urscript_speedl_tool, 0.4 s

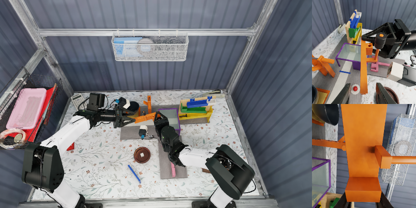R 7 710 499, -25 8 97, -12 -99 5, 32. L -123 692 479, 90 39 20, 23 -4 -97, 36. Camera 925, -1 78 63, 100 1 0

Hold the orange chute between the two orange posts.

speedl(in_tool([0.000, 0.000, 0.000, 0.00, 0.00, 0.00]), a=5) # right
rq_move(255) # right
speedl(in_tool([0.008, 0.011, 0.019, -0.03, 0.00, 0.00]), a=5) # left
rq_move(153) # left
